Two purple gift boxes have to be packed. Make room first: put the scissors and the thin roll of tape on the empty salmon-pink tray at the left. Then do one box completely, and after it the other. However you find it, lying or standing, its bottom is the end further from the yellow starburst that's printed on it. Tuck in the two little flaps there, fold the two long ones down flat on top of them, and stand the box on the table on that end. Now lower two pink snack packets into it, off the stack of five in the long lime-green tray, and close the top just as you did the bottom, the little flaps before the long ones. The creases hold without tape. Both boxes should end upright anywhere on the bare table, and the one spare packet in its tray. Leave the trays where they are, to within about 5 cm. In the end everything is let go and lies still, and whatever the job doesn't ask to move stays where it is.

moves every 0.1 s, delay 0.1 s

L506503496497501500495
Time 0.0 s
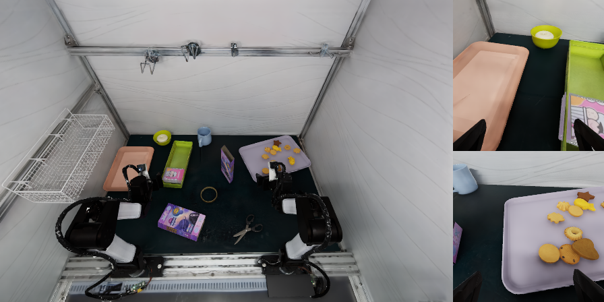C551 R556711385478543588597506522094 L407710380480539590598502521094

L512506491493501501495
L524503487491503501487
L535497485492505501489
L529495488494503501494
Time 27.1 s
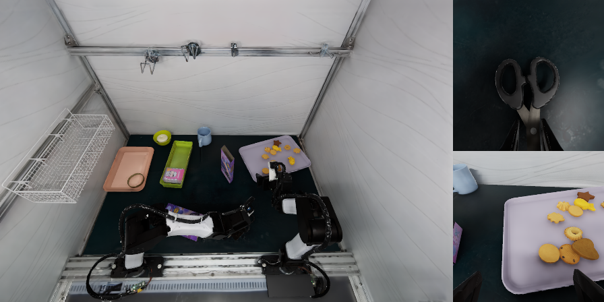C551 R556711385478543588597506522094 L522724325541582540564505424023

L468480525503485501500
L465480526503484501500
L460478530503482501500
L468479525503484499500
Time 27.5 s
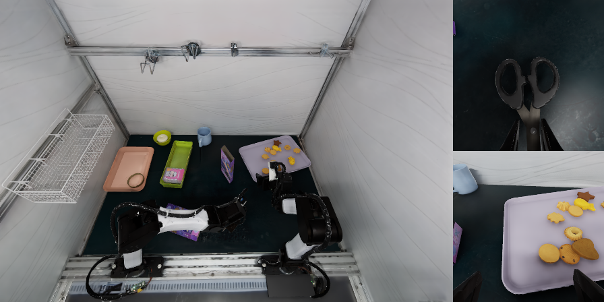C551 R556711385478543588597506522094 L514721332533583545574507433023

L468479525504484499500
L466480525504484500500
L459479529504481501500
L466481524504484500500
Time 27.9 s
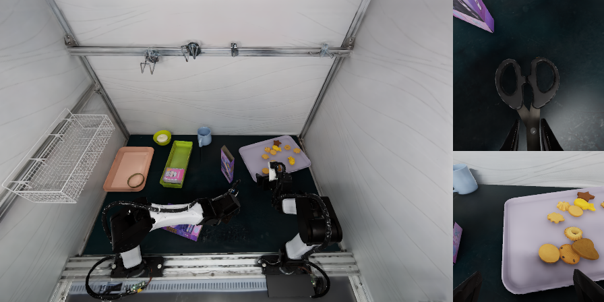C551 R556711385478543588597506522094 L505717340525583550582509444023

L466480523504484500500
L465480523505484500500
L459478528505481500500
L467479523505485499500
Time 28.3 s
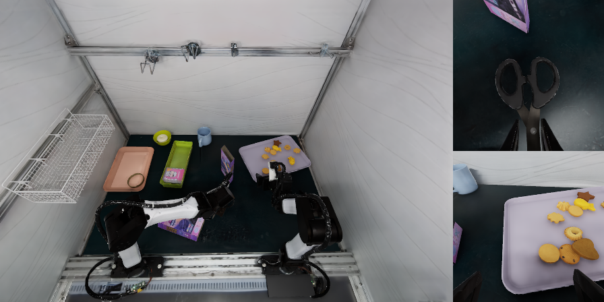C551 R556711385478543588597506522094 L496715347516583553589511456023

L467479523505484499500
L466478523506484500500
L460476527506481500500
L469476522506485499500
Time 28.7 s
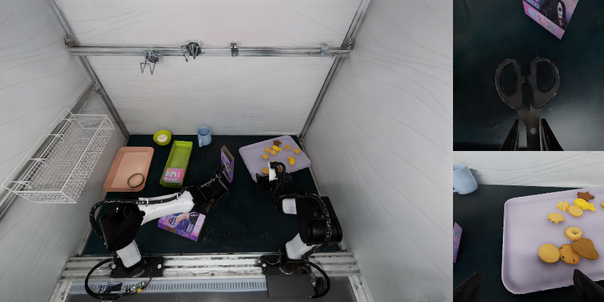C551 R556711385478543588597506522094 L486713353506583556594513470023

L469474523507485498500
L468474523507484499500
L461473528508481499500
L456472530508479499500
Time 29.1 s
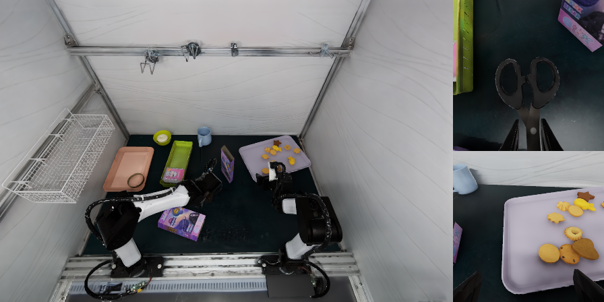C551 R556711385478543588597506522094 L477711360498582557597515483023

L455473528508479500500
L455474527508480500500
L455474526508480500500
L455476525508480500500
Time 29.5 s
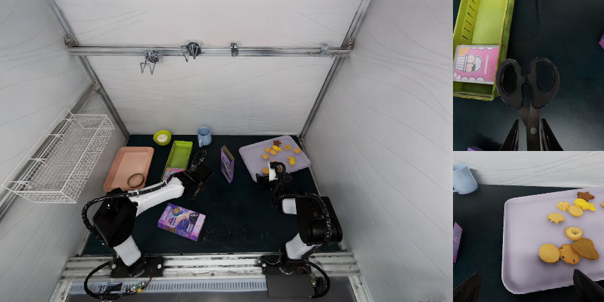C551 R556711385478543588597506522094 L465708369486581558599516502023

L455477525507480501500
L454479524507480501500
L454482523507480502500
L452487522505480502500
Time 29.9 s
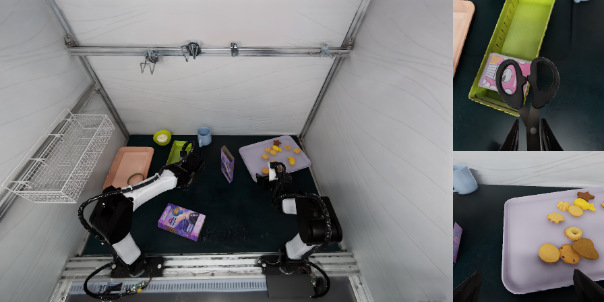C551 R556711385478543588597506522094 L452703376476578557597514521023

L466492515504485503500
L466493515504485503500
L463494515504484502500
L456493519504482502500
